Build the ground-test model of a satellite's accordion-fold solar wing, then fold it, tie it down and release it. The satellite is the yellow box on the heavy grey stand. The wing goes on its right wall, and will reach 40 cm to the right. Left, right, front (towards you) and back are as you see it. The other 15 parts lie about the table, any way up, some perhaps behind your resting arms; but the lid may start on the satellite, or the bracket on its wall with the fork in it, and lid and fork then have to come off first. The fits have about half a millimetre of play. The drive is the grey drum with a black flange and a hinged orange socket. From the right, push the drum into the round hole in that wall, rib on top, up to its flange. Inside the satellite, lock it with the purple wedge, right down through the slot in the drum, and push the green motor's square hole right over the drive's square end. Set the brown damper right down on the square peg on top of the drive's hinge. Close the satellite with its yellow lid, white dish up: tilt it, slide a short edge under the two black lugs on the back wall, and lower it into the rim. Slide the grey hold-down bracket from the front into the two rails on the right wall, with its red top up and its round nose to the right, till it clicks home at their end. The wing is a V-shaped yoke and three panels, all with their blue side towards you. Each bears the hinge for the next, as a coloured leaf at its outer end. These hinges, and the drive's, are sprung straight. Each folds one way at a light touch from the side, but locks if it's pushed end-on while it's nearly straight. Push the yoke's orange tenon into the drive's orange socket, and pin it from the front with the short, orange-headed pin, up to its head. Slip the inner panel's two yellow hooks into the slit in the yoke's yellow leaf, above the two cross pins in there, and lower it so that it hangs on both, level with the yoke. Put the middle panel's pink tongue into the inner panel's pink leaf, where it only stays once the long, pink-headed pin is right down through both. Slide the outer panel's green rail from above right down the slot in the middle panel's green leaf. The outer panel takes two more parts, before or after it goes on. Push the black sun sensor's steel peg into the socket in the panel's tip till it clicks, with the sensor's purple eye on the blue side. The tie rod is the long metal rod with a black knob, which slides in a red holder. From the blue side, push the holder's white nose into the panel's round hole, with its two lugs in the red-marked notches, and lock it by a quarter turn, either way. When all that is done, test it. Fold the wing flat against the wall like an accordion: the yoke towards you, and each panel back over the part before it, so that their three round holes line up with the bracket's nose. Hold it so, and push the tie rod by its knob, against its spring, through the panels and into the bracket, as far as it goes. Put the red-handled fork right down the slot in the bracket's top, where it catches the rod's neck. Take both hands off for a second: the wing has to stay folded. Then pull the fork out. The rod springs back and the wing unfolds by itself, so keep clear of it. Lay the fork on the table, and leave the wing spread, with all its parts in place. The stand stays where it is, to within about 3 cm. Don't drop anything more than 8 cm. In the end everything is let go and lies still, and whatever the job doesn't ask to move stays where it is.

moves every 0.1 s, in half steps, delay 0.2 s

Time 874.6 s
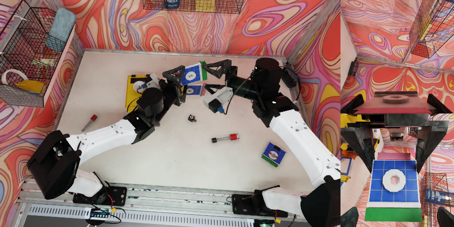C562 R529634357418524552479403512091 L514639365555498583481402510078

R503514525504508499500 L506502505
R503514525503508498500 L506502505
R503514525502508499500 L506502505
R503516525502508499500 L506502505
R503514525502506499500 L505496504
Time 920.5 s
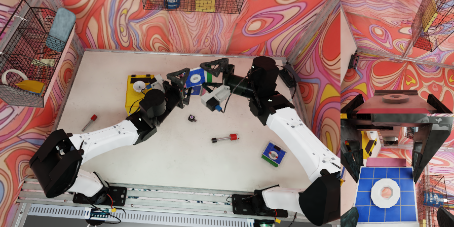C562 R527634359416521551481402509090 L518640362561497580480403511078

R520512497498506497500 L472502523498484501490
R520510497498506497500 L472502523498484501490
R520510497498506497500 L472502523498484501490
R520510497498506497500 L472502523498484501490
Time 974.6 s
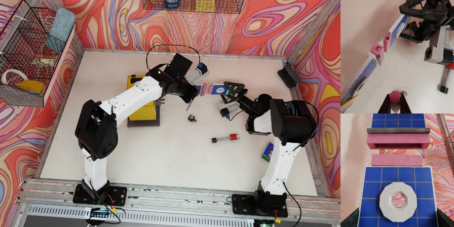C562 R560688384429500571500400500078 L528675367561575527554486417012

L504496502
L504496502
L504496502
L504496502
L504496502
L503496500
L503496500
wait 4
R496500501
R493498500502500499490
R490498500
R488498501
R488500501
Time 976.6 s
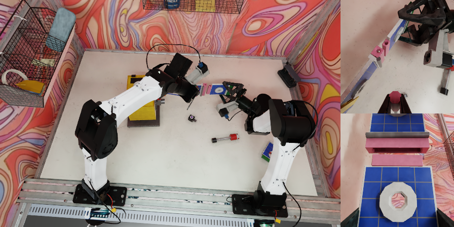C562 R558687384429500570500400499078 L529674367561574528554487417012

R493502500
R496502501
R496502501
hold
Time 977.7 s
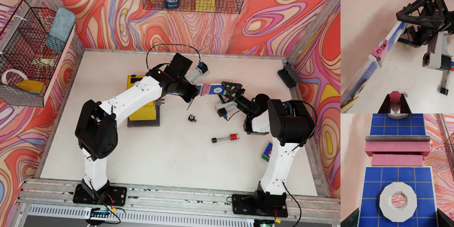C562 R557687384429500571500400499078 L529674367561574528554487417012

hold
R497500500
R494500499
R493500500
R493500500
R493500500
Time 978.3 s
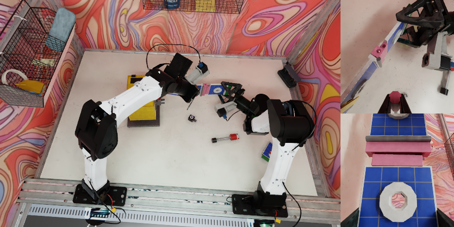C562 R556687384429500571499400499078 L529674367561574528554487417012

R493498500
R490500500500498500490
R492500499
R494500499
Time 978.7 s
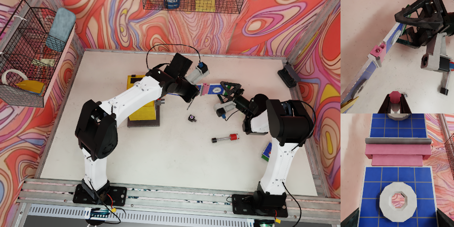C562 R556687385430500571499400499078 L529674367561574528554487417012

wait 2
R493500498500496500490
R488500494
R485500493
R484500495
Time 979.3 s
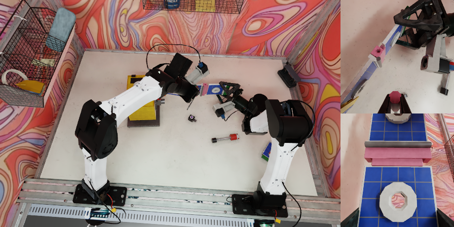C562 R555687384429500570499400499078 L529674367561574528554487417012

R485500496
R488500497500498500490
R486500495
R489500496
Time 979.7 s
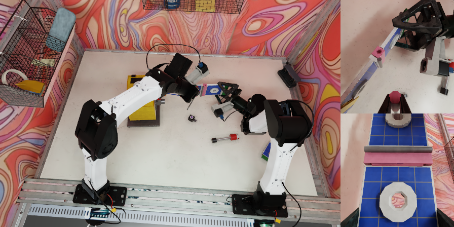C562 R553687384429500570499400499078 L529674367561574528554487417012

R488500494
R488500494
R495500496
R500500500500498500490
R506500501500500500490
R507500502
R507500502
R506500501
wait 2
L510484510509496496490
L520466520517492493490
L527438537529486486490
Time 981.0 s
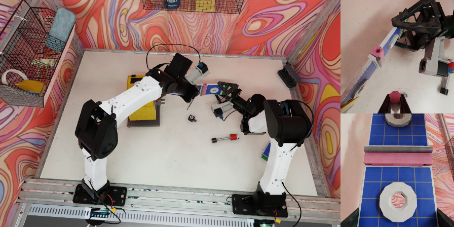C562 R553687384430500571499400499078 L529674367561574528554487417012

L533414545537484480490
L535398551542480476490
L534388552546478471490
L528392549546476468490
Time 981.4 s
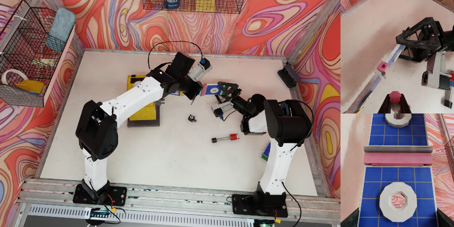C562 R553687384429500571499400499078 L533669371564567538557492418012

L525398544547474466490
L516416535541476468490
L509434528535476469490
L504448522530480473490
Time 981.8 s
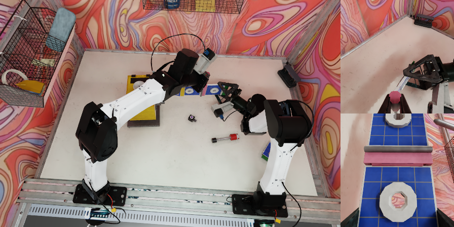C562 R553687384429500570499400499078 L539657378567549555564500423012

L499452516525482474490
L497458510523484478490
L495464506520486480490
L494474505515490484490
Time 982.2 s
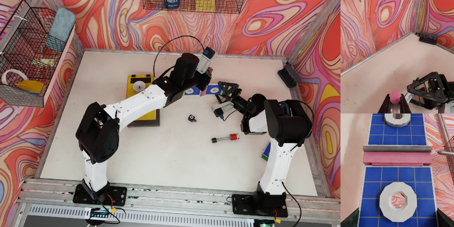C562 R553687384429499570499400498078 L541654381568535565569501428012

L492482503512492489490
L493488500508494491490
L492490499506494495490
L492494499505494496490
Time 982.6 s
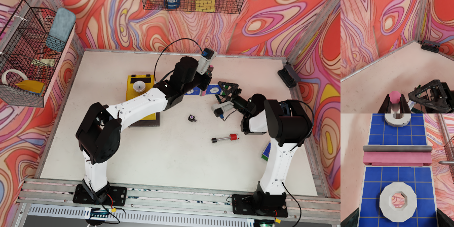C562 R553687384429500570499400499078 L541653382567527569571501430012

L490494497503496498490
L492494496
L492496496
L492496496
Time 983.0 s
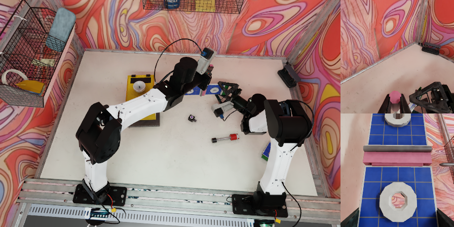C562 R553687384429500570499400499078 L541652383567526569571501430012

L492496496
L492496496
L492494496
L495488496
L499486498
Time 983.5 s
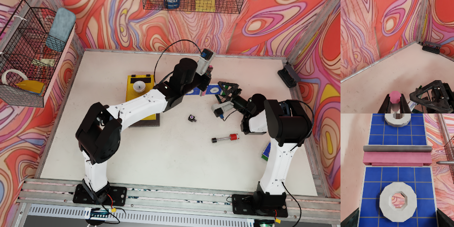C562 R553687384429500570499400499078 L541653382567526570572501430012

L499490498
L499494498
L499496498
L499494498
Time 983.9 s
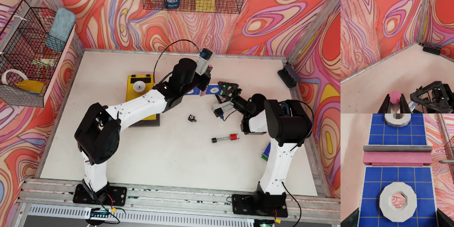C562 R553687384429500570499400499078 L540652382567525570572501431012

L499496498
L499496498
L500496497
L499496498
L499496498
L499496498
L499496498
L500500497
L500504497
L500508497
L502510499
L502508499
L503506500
L503508500
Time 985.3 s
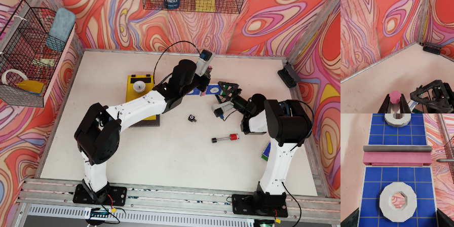C562 R553687384429500570499400499078 L540653382567525570572501431012

L501508502
L500512500
L502512499
L501510502
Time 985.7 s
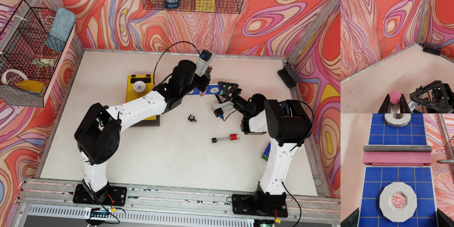C562 R553687384429500570499400499078 L540653382567524571572501431012

L501506502
L501506502
L501506502
L503506500
L503508500
L501508502
L501508502
L501508502
L501508502
L501508502
L503508500
L503508500
L501508502
L503508500
L501508502
L501508502
L503508500
L503508500
L501508502
L501508502
L503508500
L503508500
L501508502
L501508502
L501508502
L501508502
L503508500
L503508500
L501508502
L501508502
L501508502
L503508500
L501508502
L503508500
L503508500
L501508502
L501508502
L503508500
L503508500
L501508502
L501508502
L503508500
L503508500
L501508502
L501508502
L503508500
L501508502
L501508502
L501508502
L501508502
L501508502
L503508500
L503508500
L501508502
L501508502
L501508502
L503508500
L501508502
L501506502
L501508502
L501508502
L501508502
L501508502
L503508500
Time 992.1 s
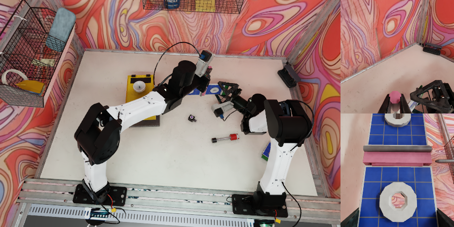C562 R553687384429500570499400499078 L540653382567524571572501431012

L503508500
L501508502
L501506502
L501506502
L503508500
L501506502
L501508502
L503508500
L501508502
L501510502
L501510502
L501510502
L501510502
L501510502
L501510502
L501510502
L501510502
L501510502
L500508500
L500506500
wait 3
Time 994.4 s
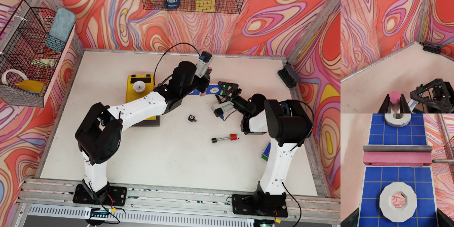C562 R553687384429500570499400499078 L540655382567525570572501431012

hold
L498502501
L500506500
L500508500498500501490
L501508502
L501508502
L501508502
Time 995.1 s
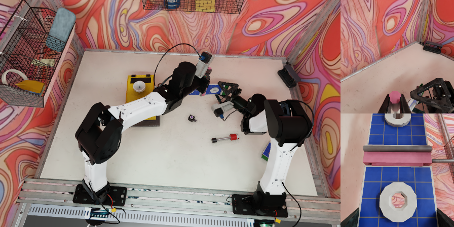C562 R553687384429500570499400499078 L540656382567525570572501431012

L501506502498500501490
L500506500
L500508500
L500512500
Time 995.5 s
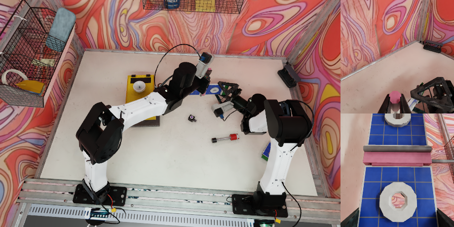C562 R553687384429500570499400499078 L540656382566525570572501431012

L501514502
L501514502
L501514502
L500514500
L500514500
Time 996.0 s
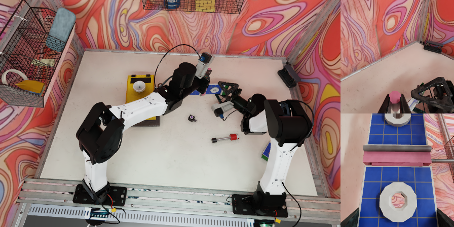C562 R553687384429500571499400499078 L540656382566525571573501431012

L500512500
L500512500
L500512500
L500514500
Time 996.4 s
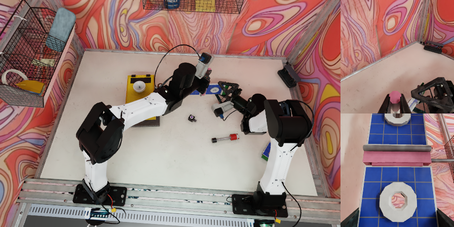C562 R553687385429500571499400499078 L540657382566524571573501432012

L500514500
L500512500
L500512500
L500512500
L500512500
L500512500
L500512500
L500506500497500502509
L497502500497498500500
L497504500
L497506500
L497500500
L499500498
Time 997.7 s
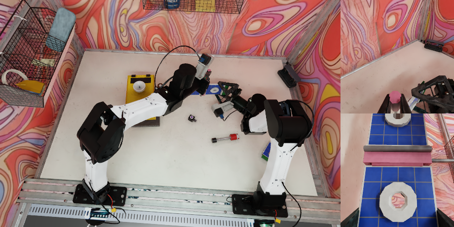C562 R553687384429500570499400499078 L540659382566526571573501432012

L499506498
L499510498
L499518498500500500509
L500524500
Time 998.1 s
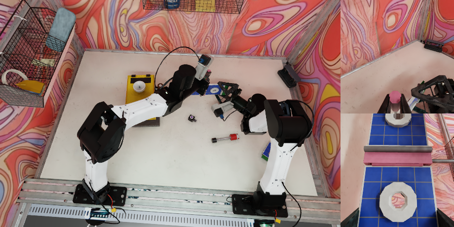C562 R553687384429500570499400499078 L540659382566525571573500432013

L500532500
L500540500
L497546500495500506500
L496544498495500506500
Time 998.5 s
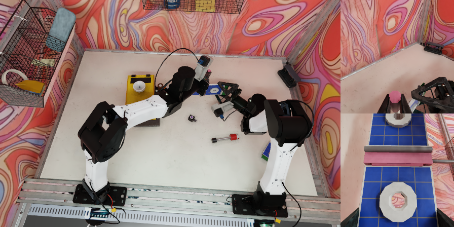C562 R553687384429500570499400499078 L540660383566522571573500432013

L496532498
L496532498
L497528500
L497520500
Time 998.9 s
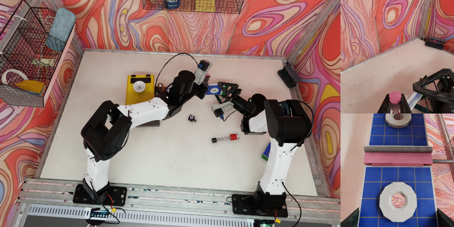C562 R553687384428500570499400499078 L540667382566525571573500432013

L497510500
L497510500
L497516500
L497520500
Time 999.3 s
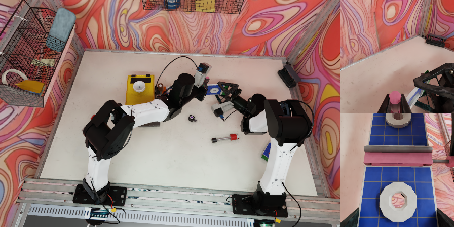C562 R553687384429500570499400499078 L540670382566525571573500432013

L497524500
L497528500
L497528500496500505500
L497528500495500506500
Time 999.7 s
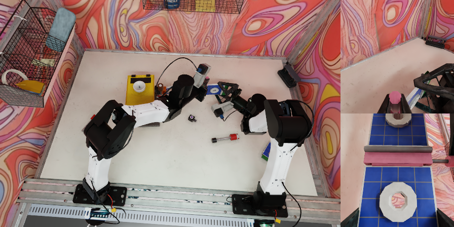C562 R553687384429500570499400499078 L540670382566522571573500432013

L497528500496500508500
L496528498494500509500
L496528498494500509500
L496528498494500509500
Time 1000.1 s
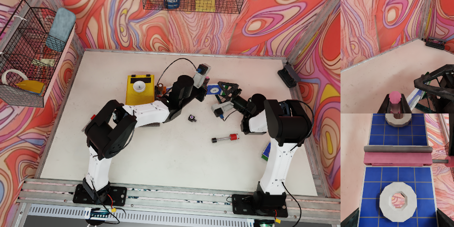C562 R553687384429500570499400499078 L540670383566521572573500432013

L496528498494500509500
L496528498494500509500
L496528498494500509500
L496528498494500509500
L496528498494500509500
L496528498493500508500
L496526498493500508500
L496526498493500508500
L496526498493500508500
L496524498495500506500
L496524498495500506500
L498524497495500506500
L498524497495500506500
L498524497495500506500
L496522498495500506500
L496522498495500506500
L498522497495500506500
L498520497494500505500
L498520497494500505500
L498520497494500505500
L498518497494500505500
L496518498494500505500
L496518498495500504500
L498516497495500504500
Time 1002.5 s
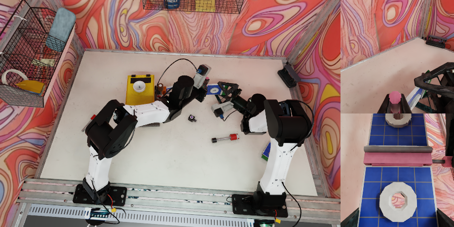C562 R553687384429500570499400499078 L540671383566522572573500432013

hold
L500480500
L498480501
L498480501
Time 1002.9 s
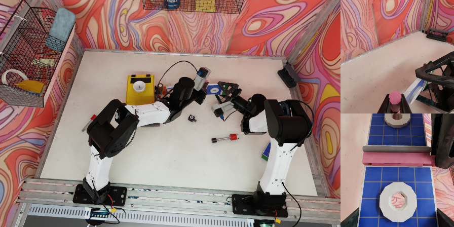C562 R553687384428499570499400498078 L540676382566527570573501432013

L500480500
L500480500
L499482498
L500480500
L500482500
L500482500
L500480500
L499482498
L500482500
L500480500
L500480500
L500482500
L500482500
L500482500
L500480500
L500482500
L500482500
L500482500
L498482501
L498482501
L500482500
L499482498
L500482500
L500482500
L500482500
L500482500
L500482500
L500482500
L500482500
L500482500503500498516
L500484500503500498516
L500478500505500496510
L500478503505500496500
L500478503505500496500
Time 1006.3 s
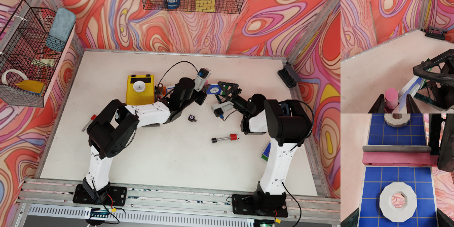C562 R553687384429499570499400499078 L541677381566528570572501431028

L500478503505500496500
L500478503505500496500
L498478504505498496500
L498478504505498496500
L500478503505500496500
L500478503505500496500
L498478504505500496500
L500478503505500496500
L498478504505498496500
L498478504505498496500
L500478503505500496500
L500478503506500495500
L500478503506500495500
L498478504506498495500
L495480496503500498500
L491484487500500500500
L481476477
L477470472
L480466480
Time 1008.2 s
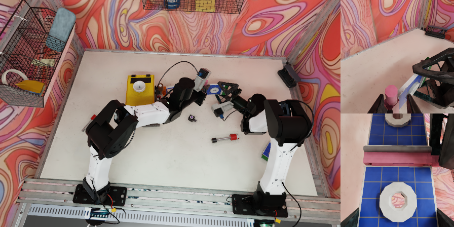C562 R553687384429500570499400499078 L540677380566530569572500431028

L484462485506500495500
L490450490511500492500
L491434492513500488500
L495422496517500485500
